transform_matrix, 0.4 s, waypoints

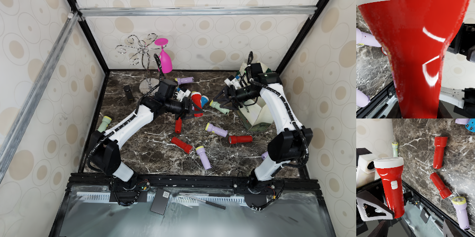R 311 -116 269, 1 81 -59, 0 -59 -81, 63. L 264 -18 253, 1 -90 -44, 3 -44 90, 37. Camera -178 44 985, 49 3 -87, 3 -100 -2
right matrix: 1.000 -0.003 0.009 0.311 -0.009 -0.586 0.810 -0.116 0.002 -0.810 -0.586 0.269; gripper: 0.063
left matrix: 1.000 0.027 0.007 0.264 0.018 -0.435 -0.900 -0.018 -0.021 0.900 -0.436 0.253; gripper: 0.037

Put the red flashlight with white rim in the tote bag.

right matrix: 1.000 -0.011 -0.007 0.308 0.001 -0.429 0.903 -0.085 -0.012 -0.903 -0.429 0.283; gripper: 0.066
left matrix: 1.000 0.027 0.007 0.264 0.018 -0.435 -0.900 -0.019 -0.021 0.900 -0.435 0.253; gripper: 0.000
